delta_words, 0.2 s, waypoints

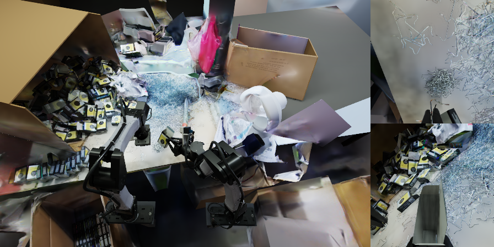R -69 885 428, -79 14 60, 54 61 57, 22. L -181 871 406, 5 100 1, -9 0 100, 1. Camera 978, 1 86 51, 100 -1 0

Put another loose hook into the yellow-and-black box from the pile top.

R close 3 L right 25 up 23 away 30 tipaway 2 cw 4 tipright 3 close 1
